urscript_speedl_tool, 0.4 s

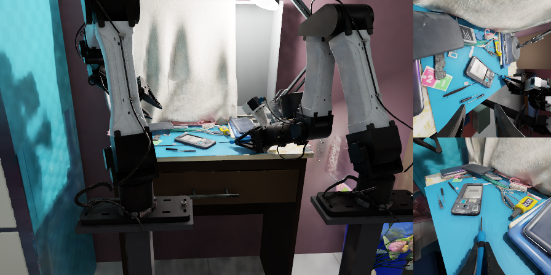R 100 356 880, -82 35 45, 49 5 87, 11. L -149 268 890, 68 64 35, 70 -71 -6, 40. Camera 380, 0 37 93, 100 -1 0

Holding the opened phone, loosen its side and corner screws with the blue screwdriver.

speedl(in_tool([-0.019, 0.000, 0.007, -0.01, 0.01, -0.01]), a=5) # right
rq_move(255) # right
speedl(in_tool([0.002, 0.002, 0.001, 0.00, 0.00, 0.00]), a=5) # left
rq_move(148) # left
